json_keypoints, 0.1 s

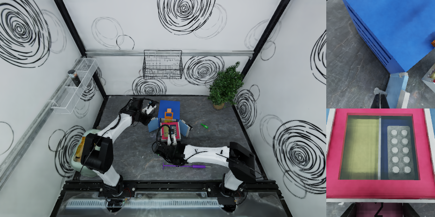R 239 -1 106, 73 1 -68, 4 -100 3, 56. L 404 134 149, 45 -41 -80, -67 -75 1, 0. Camera -126 52 888, 64 0 -77, 0 -100 1
{"right": {"points": [151.1, -3.0, 187.2, 237.4, 36.4, 104.4, 240.8, -39.3, 106.6]}, "left": {"points": [350.4, 183.2, 245.1, 397.2, 126.9, 149.5, 410.5, 141.8, 149.3]}}

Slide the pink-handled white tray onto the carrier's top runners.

{"right": {"points": [147.9, -2.7, 191.6, 233.5, 35.7, 110.9, 238.3, -24.8, 110.1]}, "left": {"points": [350.4, 183.2, 245.0, 397.1, 126.9, 149.3, 410.4, 141.9, 149.1]}}
